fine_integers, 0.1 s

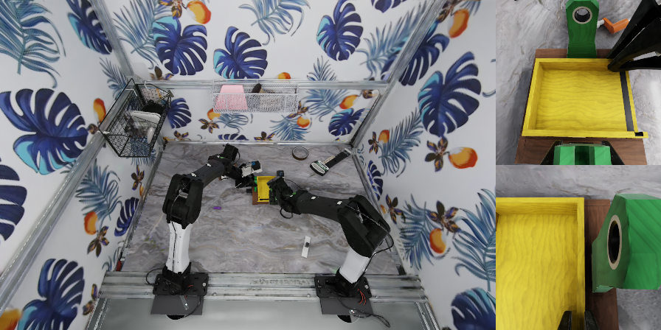R 371 -82 64, 65 4 -76, 5 -100 -2, 11. L 413 29 103, 4 -76 -65, -100 -6 0, 31. Camera -137 54 907, 63 0 -78, 1 -100 0
37147,-8218,6395,-29195,-582,-10718,1103,41329,2866,10254,17586,-16651,8178,3052

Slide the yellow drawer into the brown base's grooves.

37019,-8353,6343,-29251,-589,-10646,2199,41332,2875,10252,17597,-16638,8173,1759
